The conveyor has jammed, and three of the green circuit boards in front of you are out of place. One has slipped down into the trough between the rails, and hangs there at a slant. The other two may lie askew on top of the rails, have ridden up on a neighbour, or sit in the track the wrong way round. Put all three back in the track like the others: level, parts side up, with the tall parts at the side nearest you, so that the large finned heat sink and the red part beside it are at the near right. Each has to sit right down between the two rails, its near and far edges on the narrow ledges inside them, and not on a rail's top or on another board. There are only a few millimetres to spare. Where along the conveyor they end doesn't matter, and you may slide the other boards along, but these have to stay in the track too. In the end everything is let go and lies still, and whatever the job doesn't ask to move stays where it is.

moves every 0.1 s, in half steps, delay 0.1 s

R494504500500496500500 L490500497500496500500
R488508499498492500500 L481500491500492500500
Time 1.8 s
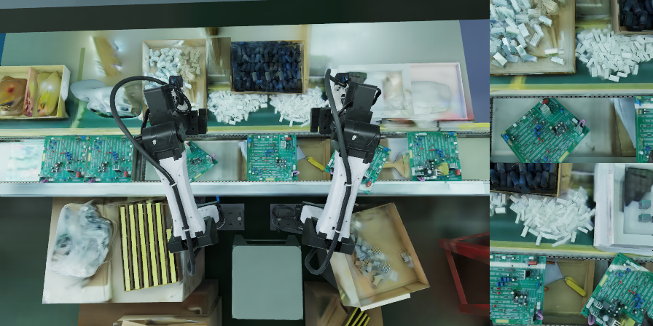C578 R548700325501586551600497503092 L446699325498586551600502500092

R472520498496482502500 L456500481500482500500
R456528497496470502500 L434500473500472500500
R458522497498474502500 L448500476500478500500
R454516496500470504494 L448498472500478500500
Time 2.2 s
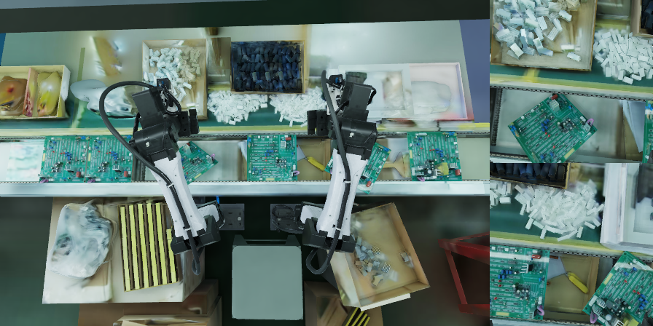C578 R544705325496588547599498512092 L437699322491587549599502513092

R445518494502466504494 L441496466500474500500
R441520494502462504500 L435496465500472500500
R437522493500460504500 L435494463502472500500
R437522493500458504500 L431494459502470502500
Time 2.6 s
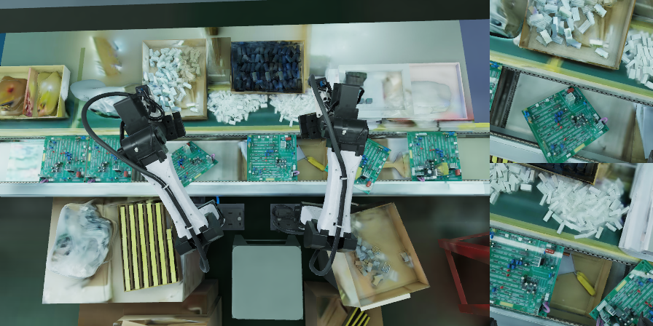C578 R538709325489589543597499526087 L427700318485587547596502528092

R439522493500460504500 L437494463502472502500
R439522493500460504493 L443494456502472502500
R435526493500458504493 L440494450502470502500
R439524495500460506500 L446494452502472502500
